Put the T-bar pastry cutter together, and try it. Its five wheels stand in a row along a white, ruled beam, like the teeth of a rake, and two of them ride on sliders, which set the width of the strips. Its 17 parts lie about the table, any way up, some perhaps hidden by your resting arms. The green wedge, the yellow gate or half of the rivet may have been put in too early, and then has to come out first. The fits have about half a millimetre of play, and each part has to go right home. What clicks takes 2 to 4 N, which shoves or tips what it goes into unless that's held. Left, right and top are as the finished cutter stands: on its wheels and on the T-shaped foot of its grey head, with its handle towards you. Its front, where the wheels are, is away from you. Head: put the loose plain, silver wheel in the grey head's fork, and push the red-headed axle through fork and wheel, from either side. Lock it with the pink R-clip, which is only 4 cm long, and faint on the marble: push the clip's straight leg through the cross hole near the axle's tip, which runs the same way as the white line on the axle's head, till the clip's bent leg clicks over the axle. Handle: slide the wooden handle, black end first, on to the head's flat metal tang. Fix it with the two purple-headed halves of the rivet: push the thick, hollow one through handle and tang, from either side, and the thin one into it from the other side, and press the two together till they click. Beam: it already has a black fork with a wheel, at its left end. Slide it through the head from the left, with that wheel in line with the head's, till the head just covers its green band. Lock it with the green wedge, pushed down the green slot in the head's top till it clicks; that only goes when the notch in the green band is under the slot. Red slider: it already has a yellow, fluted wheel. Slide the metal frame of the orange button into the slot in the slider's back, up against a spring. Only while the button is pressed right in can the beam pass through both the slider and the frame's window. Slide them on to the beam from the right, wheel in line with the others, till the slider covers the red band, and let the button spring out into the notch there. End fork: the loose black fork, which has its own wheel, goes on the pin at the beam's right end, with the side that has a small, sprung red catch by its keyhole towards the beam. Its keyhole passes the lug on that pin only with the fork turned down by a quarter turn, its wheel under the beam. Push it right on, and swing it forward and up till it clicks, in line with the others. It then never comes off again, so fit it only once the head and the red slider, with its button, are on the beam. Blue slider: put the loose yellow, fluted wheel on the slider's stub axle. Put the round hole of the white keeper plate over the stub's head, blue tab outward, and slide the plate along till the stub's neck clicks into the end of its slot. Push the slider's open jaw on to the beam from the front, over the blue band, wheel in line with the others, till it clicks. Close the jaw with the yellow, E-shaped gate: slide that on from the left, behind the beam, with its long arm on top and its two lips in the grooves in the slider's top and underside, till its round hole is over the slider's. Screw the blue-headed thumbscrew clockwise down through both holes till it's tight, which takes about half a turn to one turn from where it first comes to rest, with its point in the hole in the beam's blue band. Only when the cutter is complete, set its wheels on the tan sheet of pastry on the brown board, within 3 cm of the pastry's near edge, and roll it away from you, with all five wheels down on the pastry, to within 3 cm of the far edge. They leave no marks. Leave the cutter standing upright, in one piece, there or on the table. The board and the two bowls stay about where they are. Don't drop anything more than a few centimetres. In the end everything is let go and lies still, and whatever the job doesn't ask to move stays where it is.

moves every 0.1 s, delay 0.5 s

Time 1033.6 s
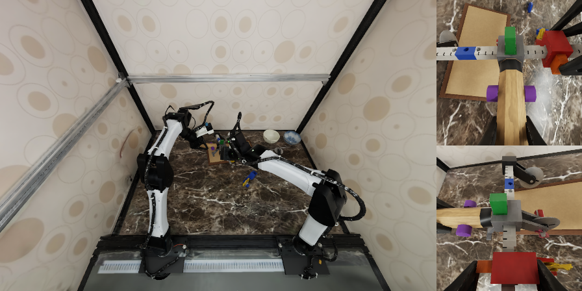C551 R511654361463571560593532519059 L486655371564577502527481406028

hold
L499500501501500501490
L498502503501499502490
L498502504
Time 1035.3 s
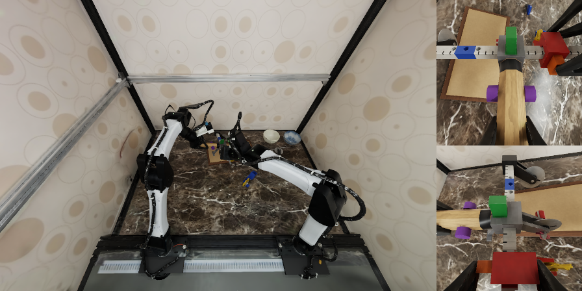C551 R511653362463570561593532519059 L486653371564577503526481405028

R501502498 L499505503
R501502498 L498506503
R501502498 L498505503
R501502497 L498506503
R501502495 L499505503
R502502494 L499506503
R502502494 L499505503
R503502495 L498506503
R503503495 L498506503
R503503495 L498506503
R503503495 L498506503
R503503496 L498506503
R502503496 L498506504
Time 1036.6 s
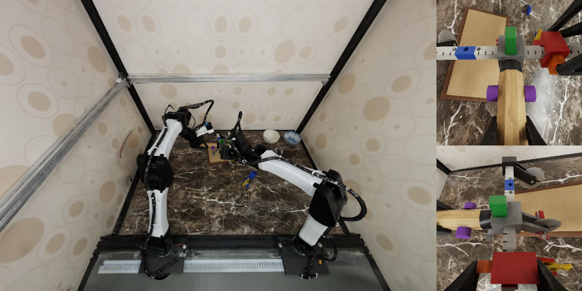C551 R511653362463570561593533519059 L486653371564577502526481405028

R502503497 L498506504
R502503497 L498506504
R502503497 L498506504
R502503497 L498506504
R502503497 L498506504
R502503497 L498506504
R501503498 L497506504
R501503499 L497505504
R501503499 L497505503
R500502500 L497504503
L497503502
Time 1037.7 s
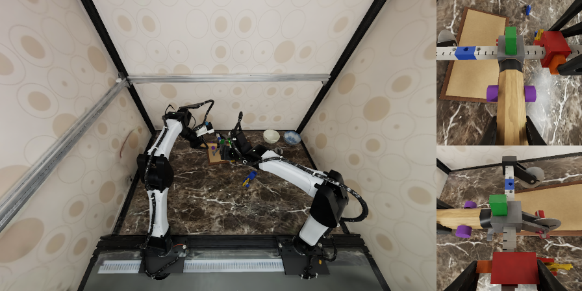C551 R512653361463570561593533519059 L486653371564577502526481405028

L497503502
L497503502
L497503502
L497503502
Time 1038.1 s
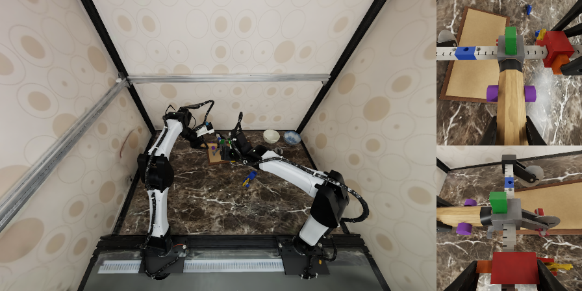C551 R512653361463570561593532519059 L486654371564577502526481405028

L497503502
L497503502
L497503502
L497503502
L498503502
L498502502
L498502501
L498502501
L498502501
L498502501
L498502501
L498502501
L498502501
L498502501
L498502501
R500500500500500499514 L498502501
R500501500500500499510 L498502501
hold
L503498497
R498499501 L505497496
R498499500 L505497496
R498499501 L505497496
R499499497 L505497496
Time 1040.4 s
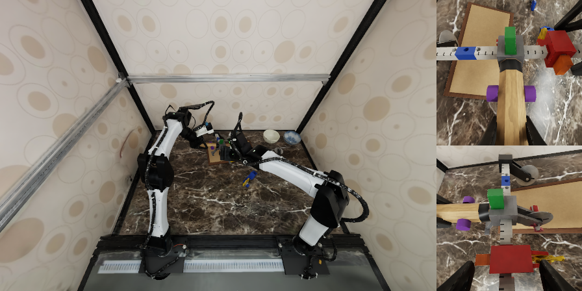C551 R513654360464571561593531518069 L484655373562579504528483406028

R501499492 L505497496
R502500489 L504497496
R503498488 L504497496
R503492491 L503497497
R502488492502500503500 L503497497
R501488492502499503500 L503497497
R501490491502499502500 L503497497
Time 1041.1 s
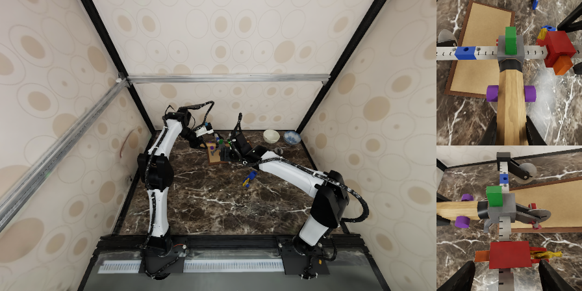C551 R513656359465572560593530518069 L484655373561579504528483406028

R500491494502499502460 L503497497
R500491496502499502460 L503497497
R500491499502500502474 L503497497
R499490499502500503493 L503497497
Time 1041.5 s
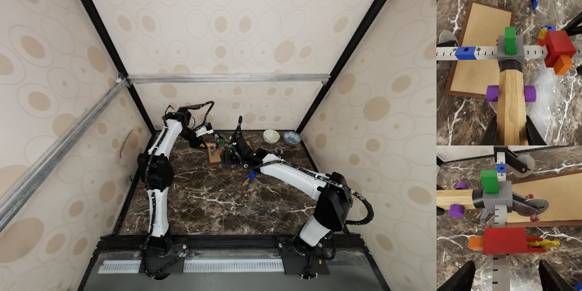C551 R514656356465573559594530518069 L484655373561579504528483406028

R499490500502500503500 L502497497
R500490500502500502500 L502497497
R500491500502500502500 L502497497
R500491500502500502500 L502498497
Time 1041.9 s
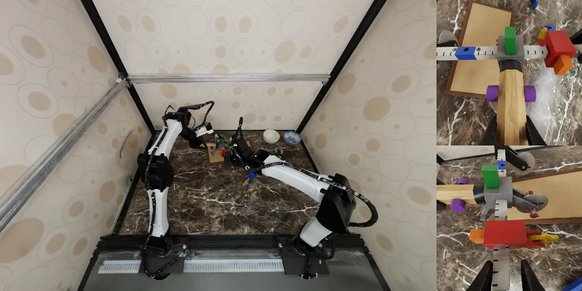C551 R514656355465573559594530519026 L484655373561579504528483406028

R500491500502500502500 L502498497
R500491500502500502500 L501498498
R500491500502500502500 L501498498
R500492500 L501498498
R500494500 L500498498
R499497501
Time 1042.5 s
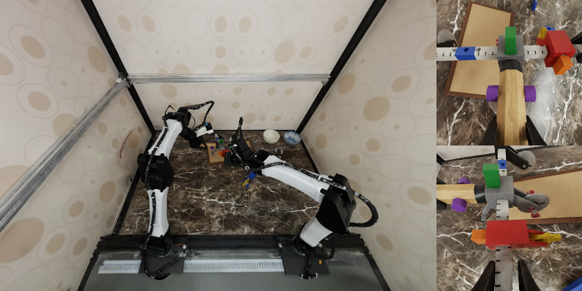C551 R514656354465573559594530518023 L485655372562578504528482406028

hold
hold
hold
hold
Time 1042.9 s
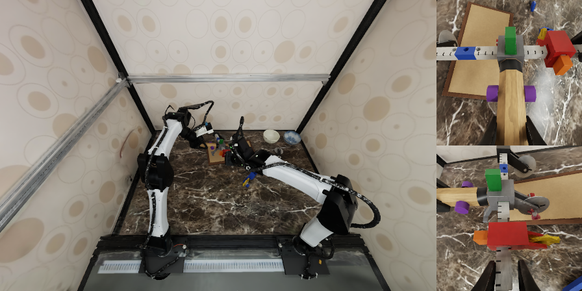C551 R514654354465572560593530519023 L485655372563578503528481406028

hold
R497501503500499502500
R496502504
R495504505500498502500
R494507506499498502500
R494508507
R495510509
R495511511
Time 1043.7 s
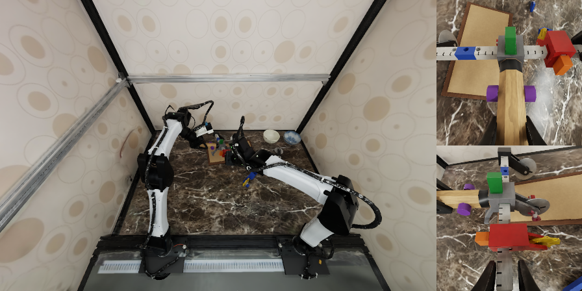C551 R514653355464571561593531519023 L485655372563578503528481406028

R495510512
R494506513
R494503514
R494502515
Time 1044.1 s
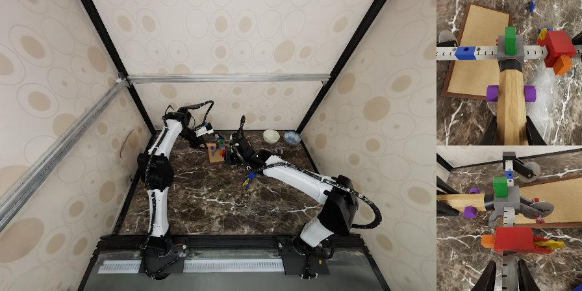C551 R513653355462569561592533520023 L485655372563578503528481406028

R494503515
R496503513
R497504511
R498503509 L501500498
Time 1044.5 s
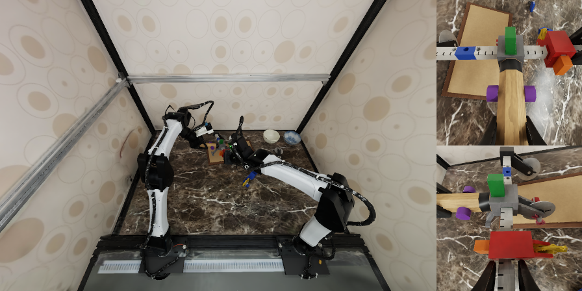C551 R512655357462571560592533519023 L485655372563578503528481406028

R498503509 L501500498
R498503509 L501500498
R498504509 L501500498
R498504509 L501500498
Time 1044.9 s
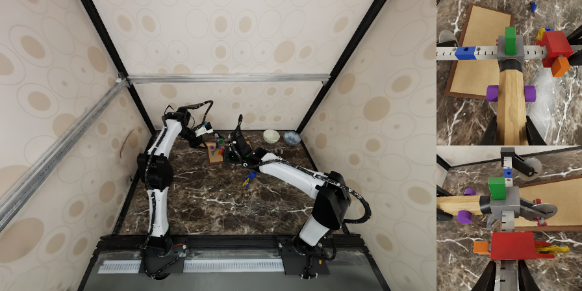C551 R511655359462570560592533520023 L484655373563578504528482406028

R498503508 L501499497
R498502507 L502499497
R498501507 L502499497
R498501507 L501499497
R498501507 L502499497
R498501507 L502499497
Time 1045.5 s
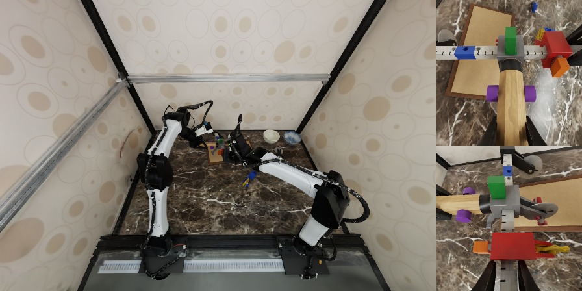C551 R511656359462571559592533520023 L484655373563578504528483406028

R498501507 L502499497
R499501506 L502499496
R499501504 L502499495
R500500503 L503499494
R500500503 L503499494
R500500503 L503499493
R500500503 L503499493
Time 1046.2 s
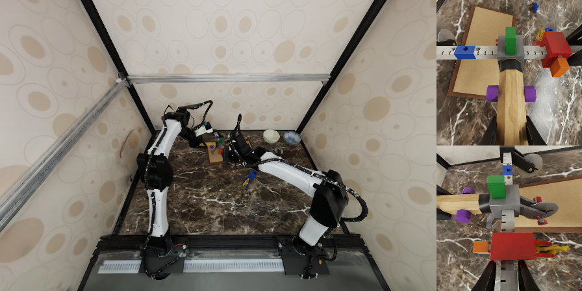C551 R511656360462571559592533520023 L484655374563578506529484406028

R500500503 L503499493
R500500503 L503499493
R500500503 L503499493
R500500503 L503499493
R500499503 L503498494
R500499502 L503498494
R500498502 L504498494
R500498502 L504498494
R502494498 L504498494
R504491495 L504498493
R508484488 L504498494
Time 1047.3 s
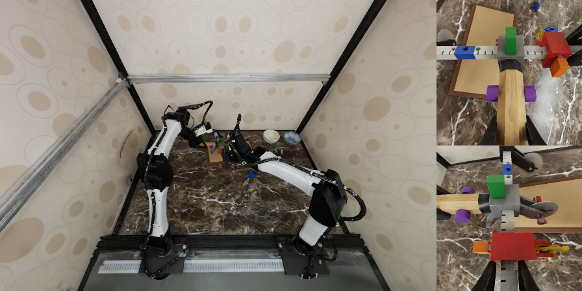C551 R511656360461571558592533521023 L484655374562578506529484406028

R512477481500500500500 L504498494
R525473477499500499530 L504498494
R537472474498499497530 L503497496
R540480474496499496515 L502497501
R545497476493498493500 L499497506504499499490
R545511478490496491500 L497497510505499500490
R548519480488495490500 L497497511506499500490
R548519482488494491500 L497498513506499500490
R546517481488493492500 L497498513506499500490
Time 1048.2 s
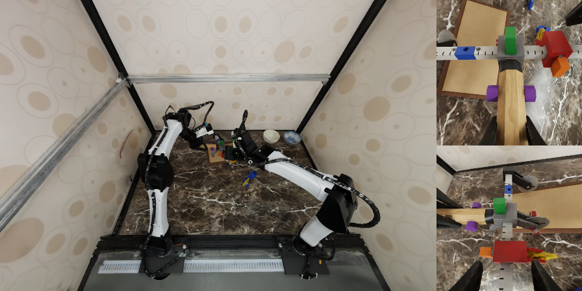C551 R518646359461568562592534520052 L485656369563578499527477407028

R543515481489492493500 L497498513506499500490
R541516481489491493500 L497498513506499500490
R540518482488491493500 L497498513506499500490
R538518482488491494500 L497498513506499500490
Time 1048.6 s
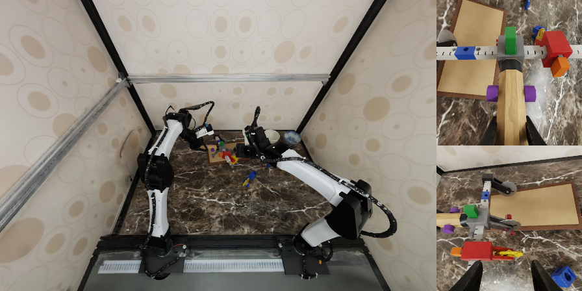C551 R533648361467573560594529517052 L485655369563578499527476407028

R536520483488492494500 L497498512505499500490
R534522484488492494500 L498499509504499500490
R532524486487492494500 L499500505
R532527487486492495500 L499503503
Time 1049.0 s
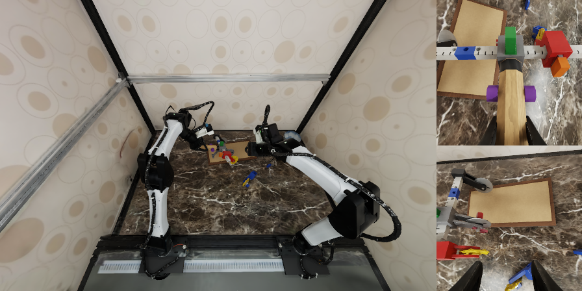C551 R548651364471578555596524517052 L485655369563578499527477407028

R531526489486492495500 L499503502
R530522490488492496500 L498503501
R528520491489491496500 L498503501
R528520492489492497500 L498503501
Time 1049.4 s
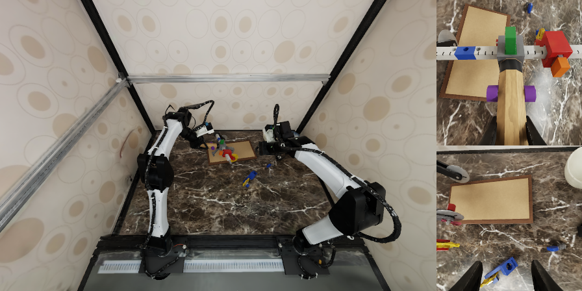C551 R563654366475582552597519517052 L486654371563577502527481406028

R526521492488492497500 L498503501
R525523493488492497500 L499503501
R524524492488492497500 L499503501
R523524492488493498500 L499503501
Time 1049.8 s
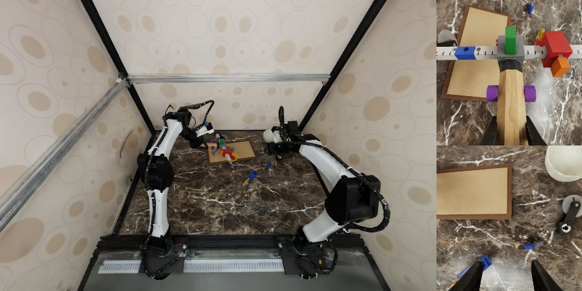C551 R577662370480587545597514518052 L486654371563577503527481406028

R522525493488493498500 L499503501
R521526494488494499500 L498503501
R519526494488494499500 L499503501
R509519489489495500500 L499503500
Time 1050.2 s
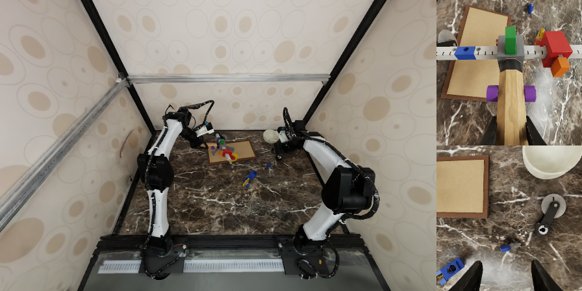C551 R589668374484590540598509519052 L486654371563577503527481406028

R502519488490495501500 L499503500
R497518488491495501500 L499503500
R498520490491496501500 L499503500
R498520490492497501500 L499503500
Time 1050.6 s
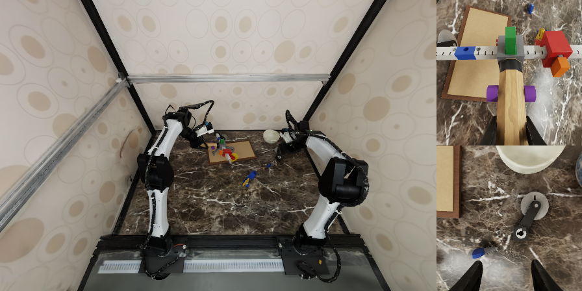C551 R601676379487593536598505521052 L486654372564577503527482405028

R498516490493498501500 L499503500
R497511490494498501500 L499503500
R496509490494498501500 L499503500
R494510490493498502500 L499503500
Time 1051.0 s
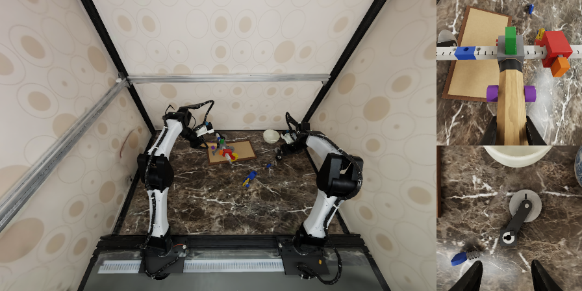C551 R604682381488594532597504524052 L486654372564577503527482405028

R492510489493499502500 L499503500
R490510488494499502500 L499503500
R490509487494499502500 L498503500
R489508486494499502500 L499503500
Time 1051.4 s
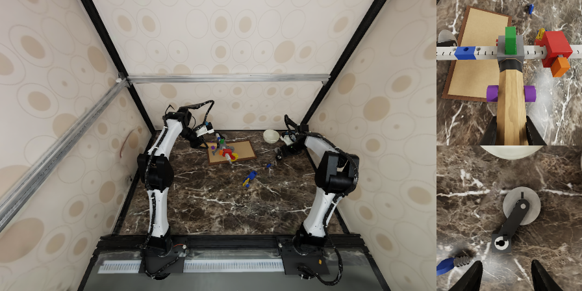C551 R606686382489594531597504524052 L486654372564577503527482405028

R488508483492499503500 L499503500
R488509481491499503500 L499503500
R488509481491499503500 L499503500
R488508481491499503500 L499503500
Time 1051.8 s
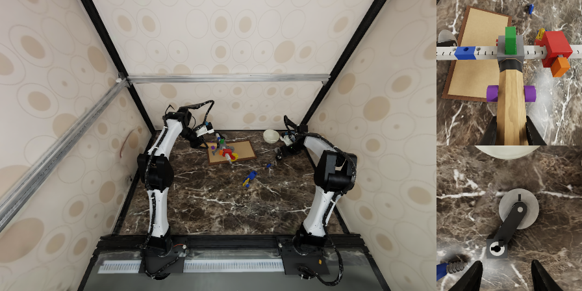C551 R607687384490594532597503524052 L486654372564577503527482405028

R488507481492499503500 L499503500
R488507481492499503500 L499503500
R488507481492499503500 L499503500
R488507481491499503500 L499503500
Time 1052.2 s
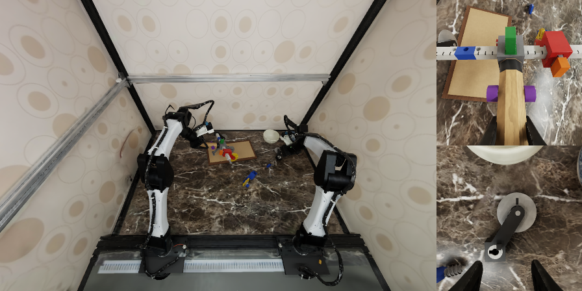C551 R607688384490594532597502524052 L486654372564577503527482405028

R488507480491499503500 L499503500
R489507481492499503500 L499503500
R489507482492499503500 L499502500
R489506482492499503500 L499502500
R489506482492499503500
R489506482492499503500
R489506482492499503500
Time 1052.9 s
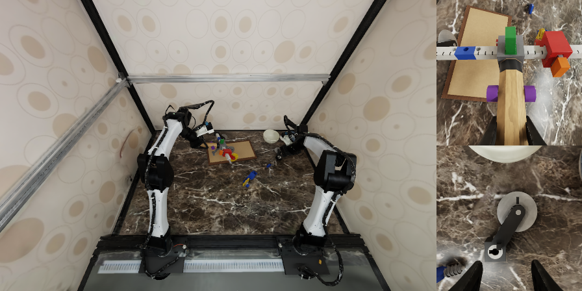C551 R607688384490594532597502524052 L486654372564577503527481405028

R490506482492499503500
R491505484493499503500
R491503488495499502500
R492502492497499502500
R492501493497499502500
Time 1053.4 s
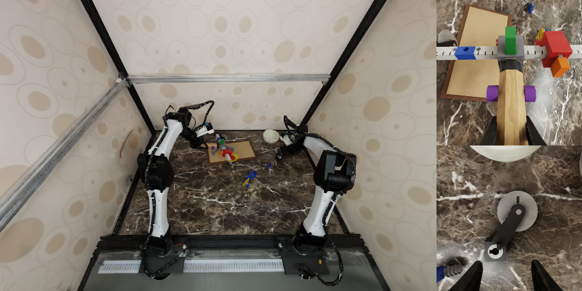C551 R607688383490594531597503524052 L486655371563577503527481406028

R493501493497499502500
R493500494498499502500
R493500494498499502500
R493500494498499502500
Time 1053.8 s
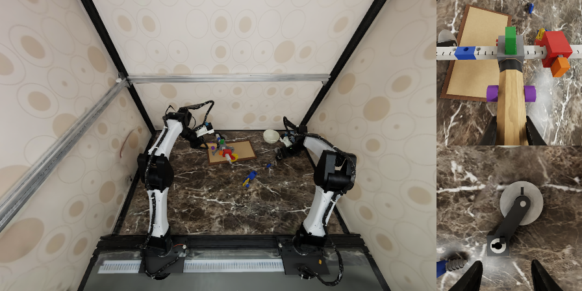C551 R607689381489595528597504524052 L486655371563577503527481406028

R493500495
R493500495
R493500495
R493500495
R493500495
R493499495
R494499496
R496498497
R498498498
R499497498
R499497499
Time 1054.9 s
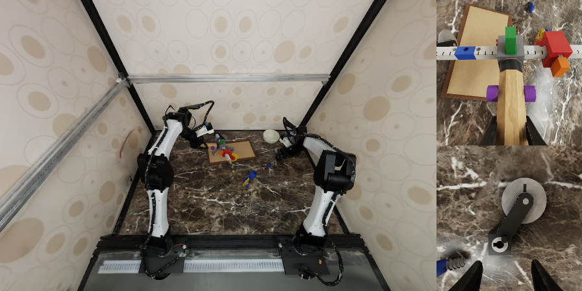C551 R606690380488596526597505525052 L486655372563577503527481406028

R499496499
R499496500
R499496499
R499496500
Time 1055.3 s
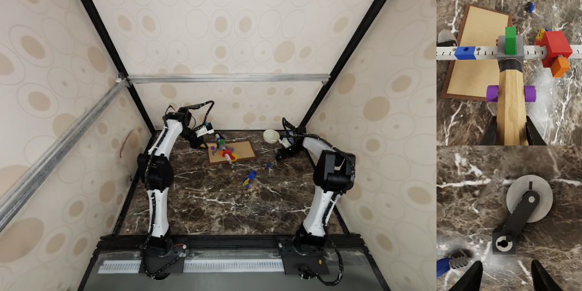C551 R605690379487596525597506525052 L486655372563577503527481406028

R496503503499501500500
R494509505
R494510506
R497512507
R501511509
R502509510
R501509509
R501509509
R501507507
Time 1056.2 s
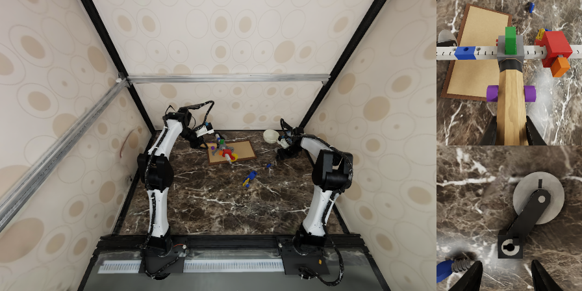C551 R603693379487596523597508525052 L486655372563577503527481406028

R500509506
R500510506
R500509505
R501508503
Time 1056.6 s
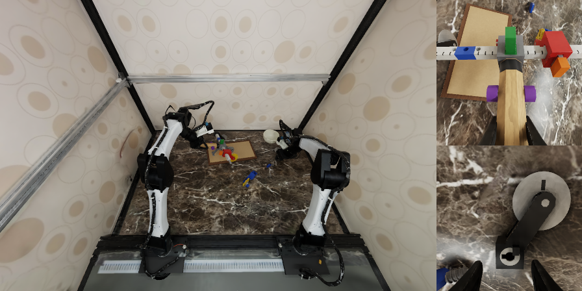C551 R603696380487596523597507525052 L486655372563577503527481406028

R501505503
R502504503
R501504502
R501503502
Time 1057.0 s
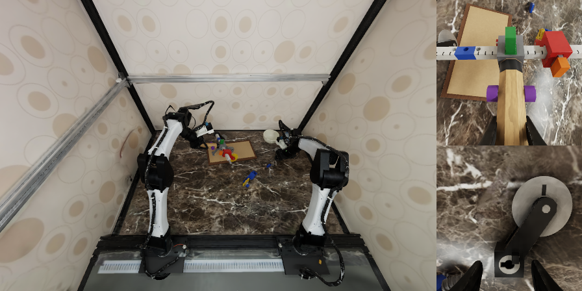C551 R602697382487596524597507525052 L486655372563577503527481406028

R501503502
R501503501
R501503501
R501503501
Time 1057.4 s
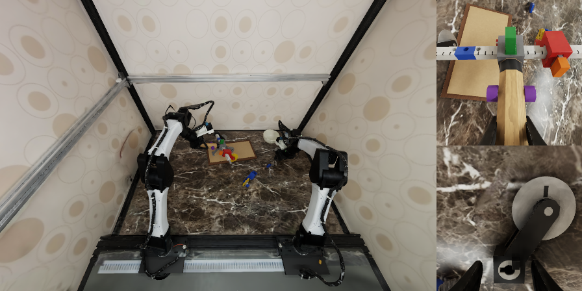C551 R602698382487596524597507525052 L486655372563577503527481406028

R501503501
R501503501
R501502501
R501502500
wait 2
R501500500499501499460
R501500500499501499460
R501500500499500499468
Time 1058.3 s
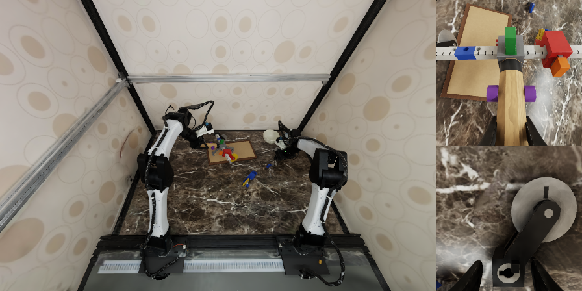C551 R602699382487596524597507524052 L486655372563577503527481406028

R501499500499500499471
R501499500499500500471
R501499500499500500471
hold
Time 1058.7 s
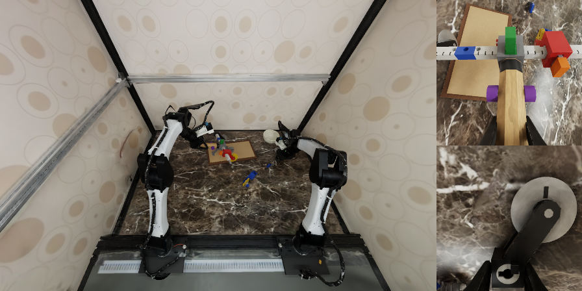C551 R602699382488596524597507524030 L486655372563577503527481406028

hold
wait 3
R501493500
R501486500
R501480500
